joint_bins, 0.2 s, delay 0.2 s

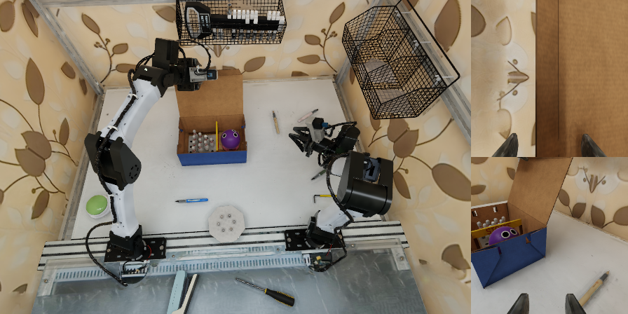R joints -21 91 29 43 -72 -19, 350 -268 145, 61 78 -10, 79 -62 0, 30. L joints -21 120 123 -40 12 77, 537 64 268, 65 -47 -59, -67 2 -75, 53. Camera -141 -33 889, 48 -2 -88, -6 -100 -1

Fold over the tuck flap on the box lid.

128 128 129 128 127 128 84 128 126 116 138 128 127 148
